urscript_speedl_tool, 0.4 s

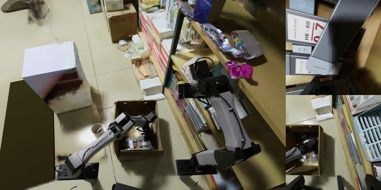R 234 669 452, -2 88 48, 100 0 4, 92. L 58 1282 485, 19 98 2, 97 -19 13, 42. Camera 837, 1 84 55, 100 -1 0

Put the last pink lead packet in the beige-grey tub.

speedl(in_tool([0.000, 0.000, 0.000, 0.00, 0.00, 0.00]), a=5) # right
rq_move(0) # right
speedl(in_tool([0.001, -0.001, 0.000, 0.01, 0.00, 0.00]), a=5) # left
rq_move(137) # left
